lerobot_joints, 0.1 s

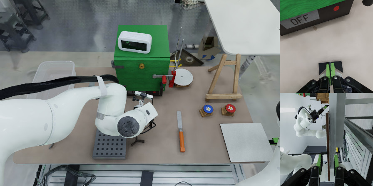R joints -24 61 -44 -94 48 41 -93, 296 -645 2, -2 100 1, -1 1 -100, 28. L joints 2 3 -47 -137 66 158 -90, 413 -2 52, 56 -13 -82, -24 -97 0, 3. Camera 1 -1 867, 56 1 -83, 1 -100 -1
{"right_j1.pos": -23.9, "right_j2.pos": 60.6, "right_j3.pos": -44.1, "right_j4.pos": -93.7, "right_j5.pos": 48.3, "right_j6.pos": 41.0, "right_j7.pos": -92.6, "right_grip.pos": 32, "left_j1.pos": 2.3, "left_j2.pos": 3.1, "left_j3.pos": -47.0, "left_j4.pos": -136.9, "left_j5.pos": 65.7, "left_j6.pos": 157.7, "left_j7.pos": -90.2, "left_grip.pos": 4}

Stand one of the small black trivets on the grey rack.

{"right_j1.pos": -23.9, "right_j2.pos": 60.6, "right_j3.pos": -44.1, "right_j4.pos": -93.7, "right_j5.pos": 48.3, "right_j6.pos": 41.0, "right_j7.pos": -92.6, "right_grip.pos": 32, "left_j1.pos": 2.3, "left_j2.pos": 1.9, "left_j3.pos": -47.1, "left_j4.pos": -137.2, "left_j5.pos": 62.9, "left_j6.pos": 157.9, "left_j7.pos": -87.9, "left_grip.pos": 0}
